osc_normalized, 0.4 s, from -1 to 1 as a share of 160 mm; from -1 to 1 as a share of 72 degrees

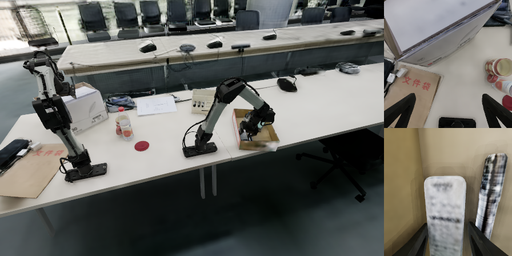R 37 -611 26, 24 19 -95, -29 -92 -26, 56. L 276 361 310, 45 2 -89, 3 -100 -1, 94. Camera -793 -48 849, 75 -20 -63, -26 -96 0

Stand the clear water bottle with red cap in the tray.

[-0.004, 0.054, 0.372, 0.039, -0.003, -0.004, -0.19, 0.000, 0.000, 0.000, 0.000, 0.000, 0.000, -1.00]
